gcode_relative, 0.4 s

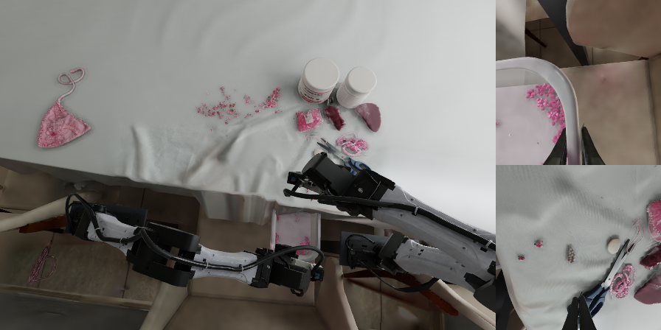R 184 -211 85, 36 0 -93, 93 -4 36, 0. L -41 -162 -77, 15 -48 -86, -98 5 -19, 12. Camera 10 -13 850, 24 3 -97, 11 -99 0

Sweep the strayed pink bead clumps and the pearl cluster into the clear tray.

T1 G91 G1 X0.2 Y-0.1 Z0.0 A-0.1 B0.1 C-0.1 S0.0
T2 G91 G1 X-0.4 Y-12.4 Z-0.8 A0.0 B0.0 C0.0 S0.0
